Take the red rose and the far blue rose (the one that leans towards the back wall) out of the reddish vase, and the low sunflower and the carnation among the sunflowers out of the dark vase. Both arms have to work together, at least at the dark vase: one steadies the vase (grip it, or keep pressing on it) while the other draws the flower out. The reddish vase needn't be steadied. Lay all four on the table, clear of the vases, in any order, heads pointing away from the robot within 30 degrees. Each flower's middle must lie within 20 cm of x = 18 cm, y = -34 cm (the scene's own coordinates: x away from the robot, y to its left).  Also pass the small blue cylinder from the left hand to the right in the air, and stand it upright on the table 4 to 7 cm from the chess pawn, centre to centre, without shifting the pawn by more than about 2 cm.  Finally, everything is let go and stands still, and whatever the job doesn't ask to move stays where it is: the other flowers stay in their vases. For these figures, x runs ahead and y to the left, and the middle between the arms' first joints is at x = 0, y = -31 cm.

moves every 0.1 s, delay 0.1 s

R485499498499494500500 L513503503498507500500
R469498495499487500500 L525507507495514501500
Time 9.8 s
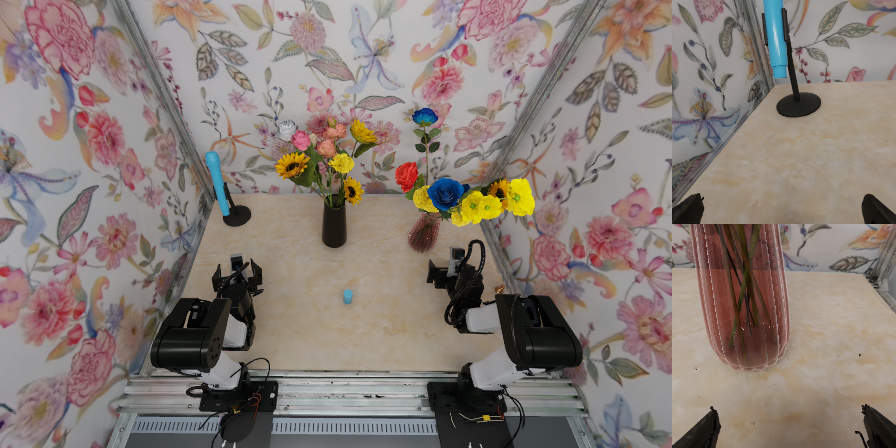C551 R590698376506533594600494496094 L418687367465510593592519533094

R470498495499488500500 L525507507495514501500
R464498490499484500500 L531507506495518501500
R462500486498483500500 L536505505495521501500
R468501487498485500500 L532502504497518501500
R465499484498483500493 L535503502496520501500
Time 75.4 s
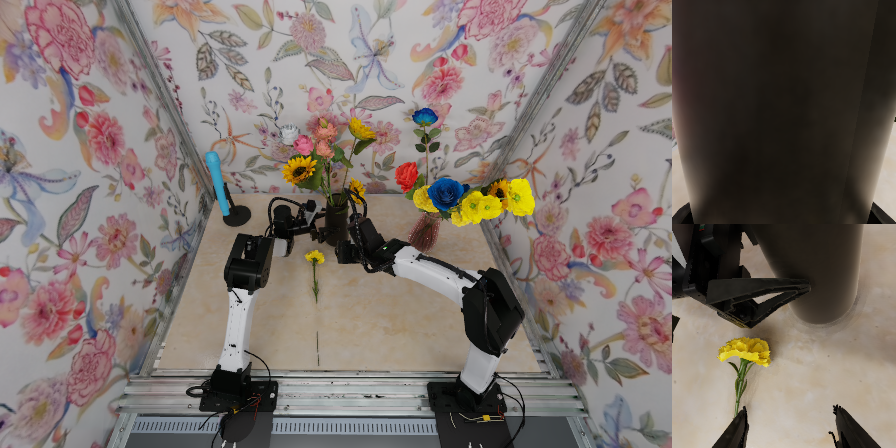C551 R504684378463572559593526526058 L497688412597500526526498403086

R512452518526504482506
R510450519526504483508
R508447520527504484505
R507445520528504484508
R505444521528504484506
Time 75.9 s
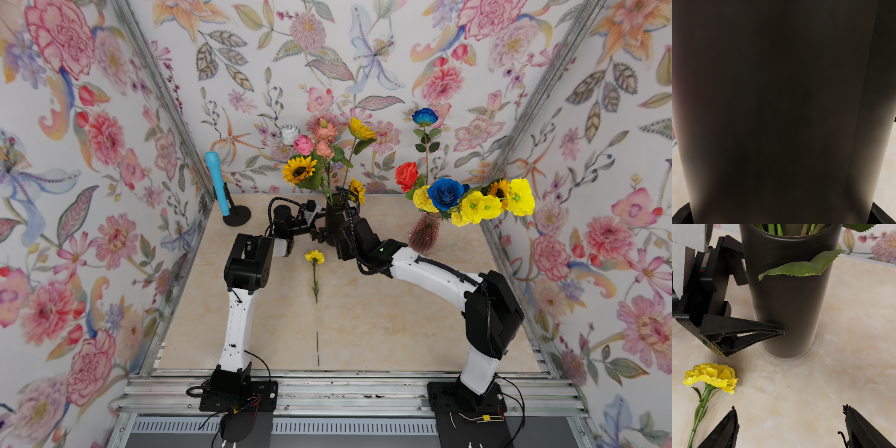C551 R508674384481561577595493529072 L497688412597500526526498403086

R504443520527505484500
R504444520527506484500
R504447519525507483500
R504452518524508482500
R504456521522509481500
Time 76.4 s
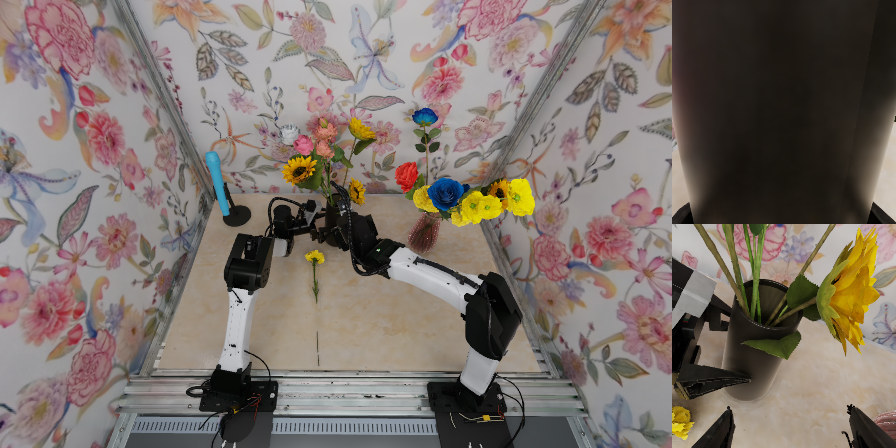C551 R509661390493542590592467522075 L497688412597500526526498403086

R505459523521510480500
R504467517516509486500
R503474509511507493500
R503479503507505498500
R501480502506504501500
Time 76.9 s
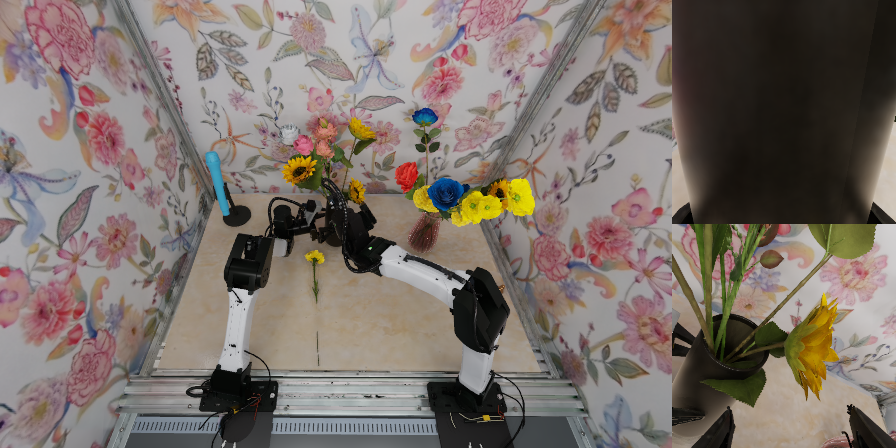C551 R511655396506527596583445511075 L497688412597500526526498403086

R499482501505503503500
R499483501504503503500
R498487500504502503500
R498494500502501502500
hold
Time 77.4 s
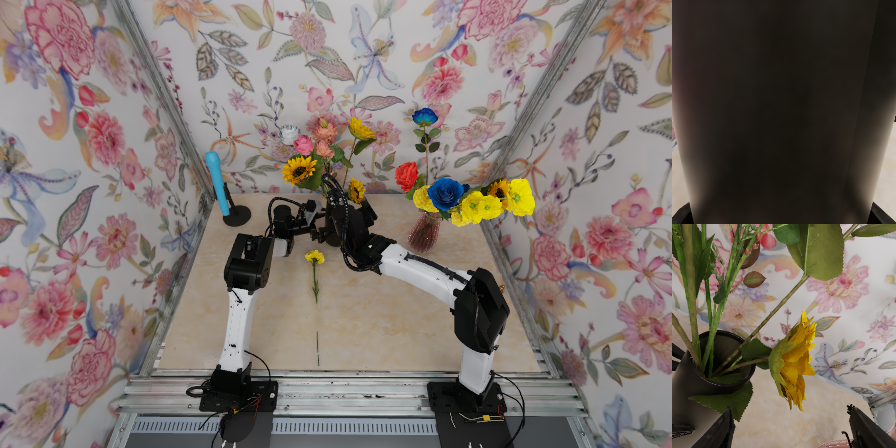C551 R511650397508523597584446506075 L497688412597500526526498403086

R500502500
R500502500
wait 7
R499502512500501499500
R499503524500502499500
R499505533499502498500
R503506534499502497500
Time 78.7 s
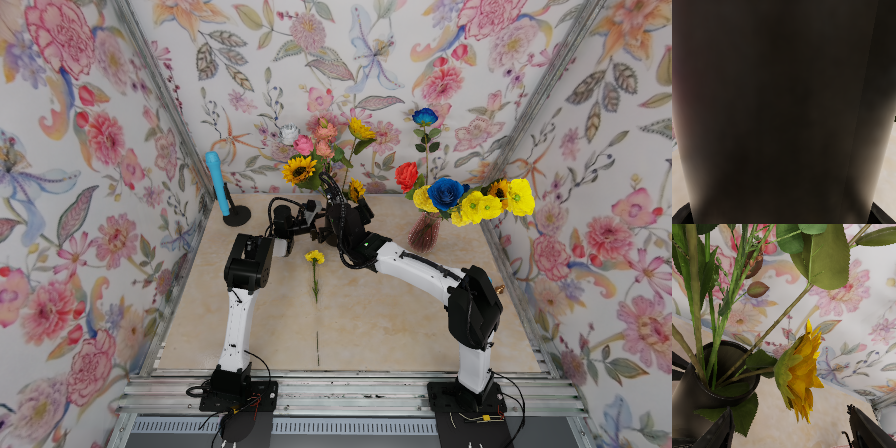C551 R508650401509522597585447504075 L497688412597500526526498403086

R506504527499501497500
R505503521499500497500
R502503516499499497500
R501503515499498497500
R502504514498498497500
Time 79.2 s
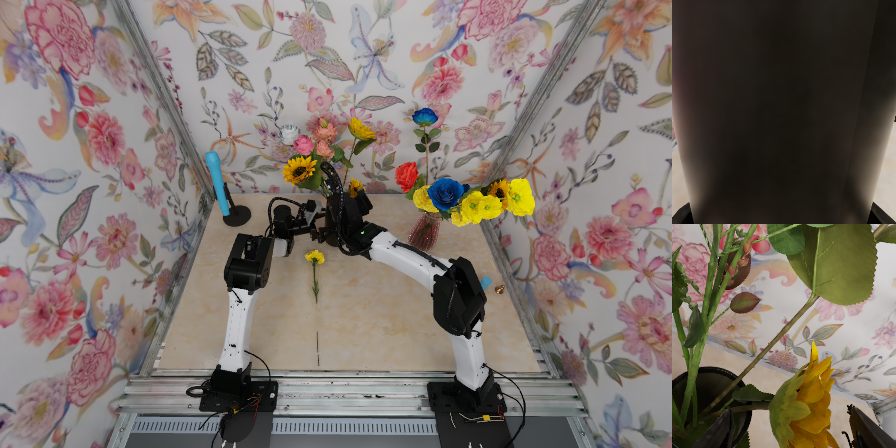C551 R510652410512521597585447502075 L497688412597500526526498403086

R503503511498498497500
R503502510499499497500
R502502510499499497500
R502503511499499497500
R503504511499499498500
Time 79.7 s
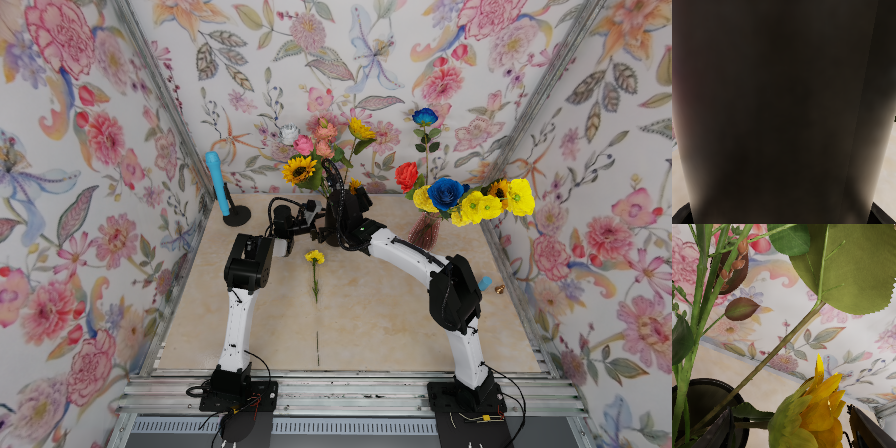C551 R510652414511522597585447502075 L497688412597500526526498403086

R503503508499499498494
R503502505499499498494
R501500503499498498489
R501500503499498498489
R502499503499499498489
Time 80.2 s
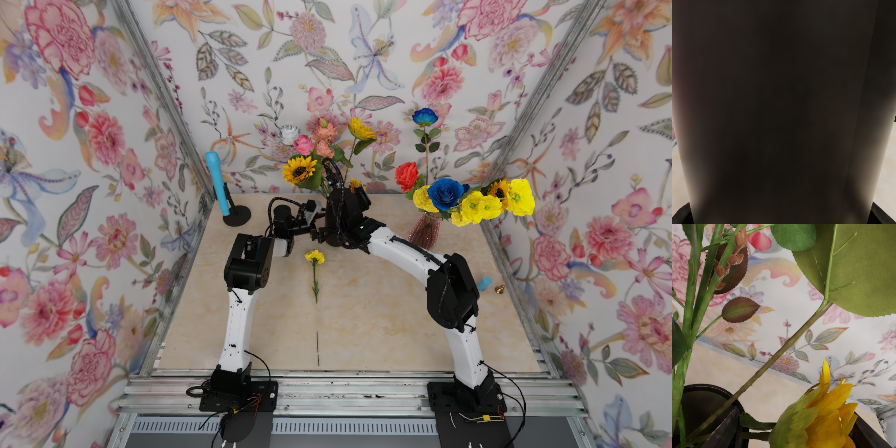C551 R510653415511522597585447502064 L497688412597500526526498403086

R502500503499499498489
R502501502499499498489
R501502501499499498489
R500502500499499498489
R499502499499499499489
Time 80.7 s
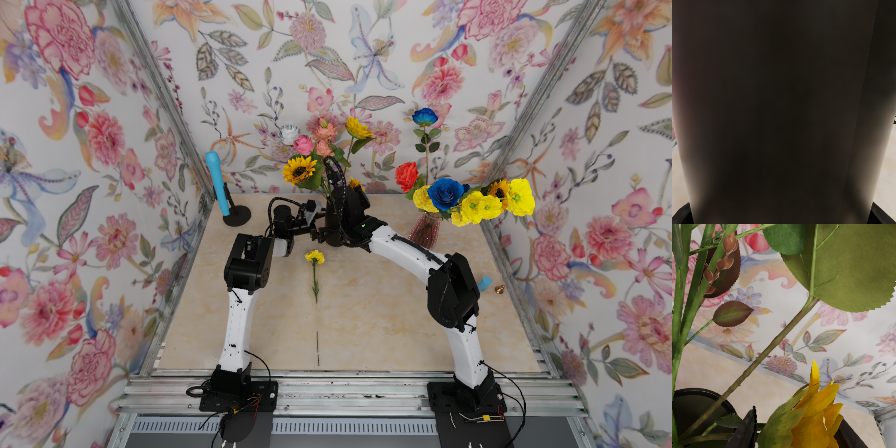C551 R511652416511522597584446502042 L497688412597500526526498403086

R499504499499499499489
R499505499499500499489
R499505499499500499489
R499505499499500499489
R500505499499500499489
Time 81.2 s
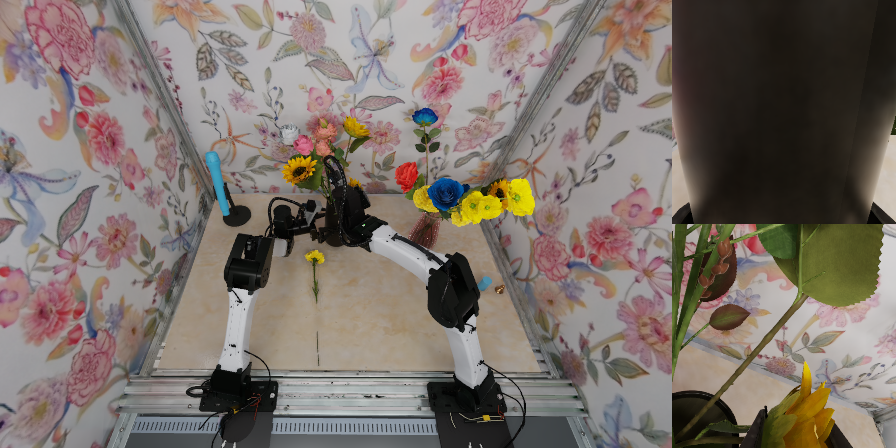C551 R511652416511521597584446502032 L497688412597500526526498403086

R500505499499500499489
R500504499499500499494
R501504500499500499494
R501504500499500499494
R500504499499500499504
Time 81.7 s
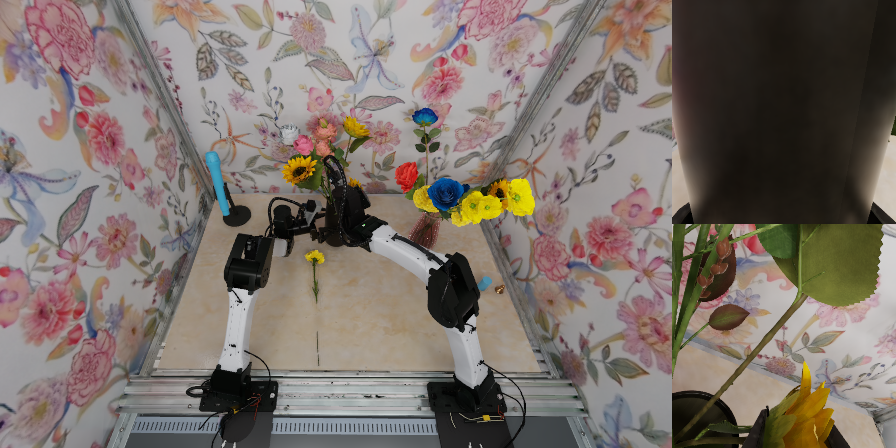C551 R511652416511521597584446502031 L497688412597500526526498403086

R500504499
R500504499
R501504500
R501504500
R500503500
R500503499
R499503499
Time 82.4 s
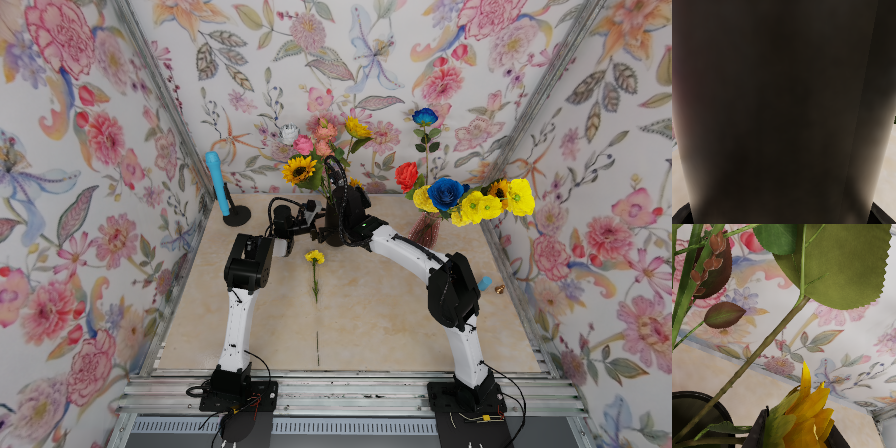C551 R512652417512521597584446502031 L497688412597500526526498403086

R499503499
R499503499
R499503499
R499503499
R499503499
R500503499
R499502499
R499502499
R500502499
R500502499
R503494498500500500500
R506486496501501501500
R511472492503502503500
R517459489505503505500
R525443489507505507500
R534426490510507509500
R530429492512507510500
R528433496513507510500
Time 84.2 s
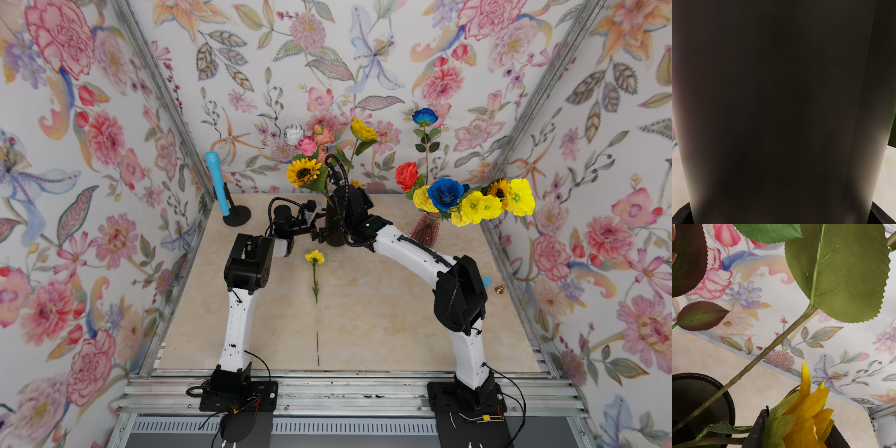C551 R513650413510525596583444506031 L497688412597500525525499403086

R534422498514509512500
R530428499514508511500
R527431499514508511500
R533417498516509513500 L498501501
R531421498516508512500 L498501501
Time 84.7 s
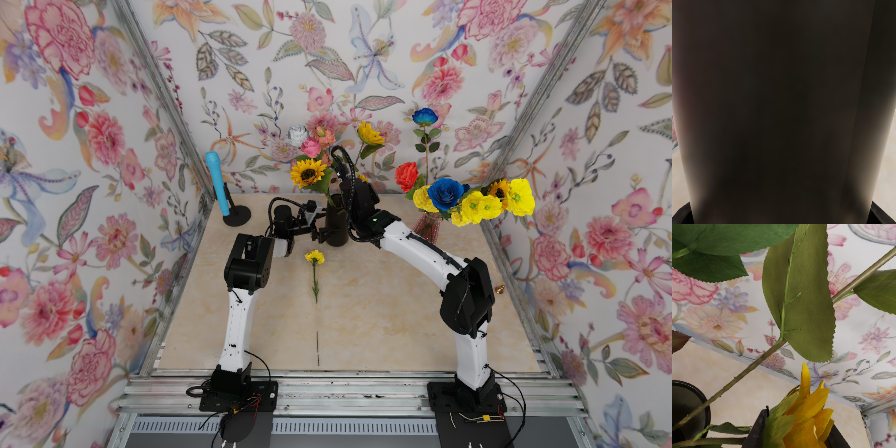C551 R517644412511525596583445504031 L497688412597500525525500403086

R529424498516508512500 L498501501
R535415495516508513500 L498500501
R531421495516508513500 L498501501
R529425496516507513500 L498500501
R535417493517508514500 L498500501
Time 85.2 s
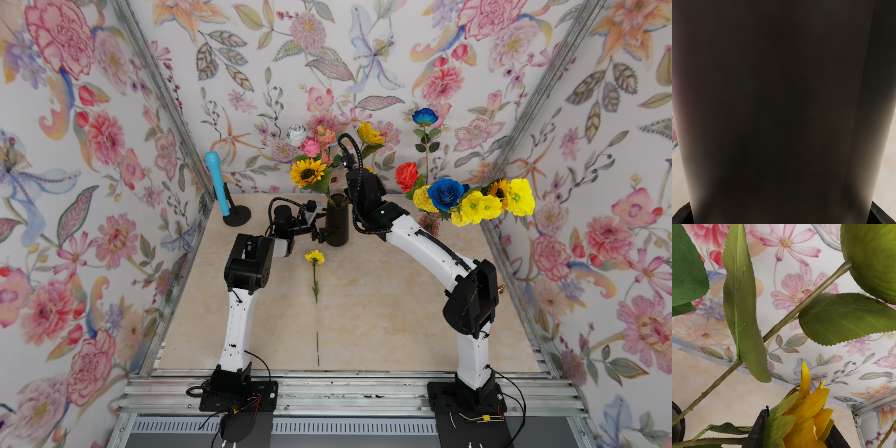C551 R521635412513524596585447501031 L497688412597500525525500403086

R531422494516507513500 L498501501
R529426494516507513500 L498501501
R537417492516507513500 L498501501
R533423492515507513500
R530426492516507513500 L498501501
